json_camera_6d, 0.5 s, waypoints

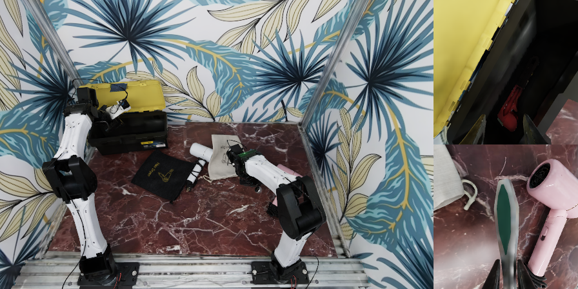R 177 157 904, 45 36 82, 89 -10 -44, 15. L -441 -107 958, 19 0 98, 61 78 -12, 40. Camera 886, 2 -62 -78
{"right": {"position": [0.177, 0.157, 0.904], "rotation": [0.082, -0.927, 0.366, 0.891, -0.097, -0.444], "gripper": 0.015}, "left": {"position": [-0.441, -0.107, 0.958], "rotation": [0.770, -0.621, -0.147, 0.609, 0.784, -0.119], "gripper": 0.040}}

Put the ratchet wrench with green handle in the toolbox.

{"right": {"position": [0.120, 0.103, 0.834], "rotation": [-0.380, -0.879, 0.287, 0.906, -0.417, -0.077], "gripper": 0.000}, "left": {"position": [-0.409, -0.080, 0.916], "rotation": [0.730, -0.649, -0.216, 0.601, 0.759, -0.249], "gripper": 0.041}}
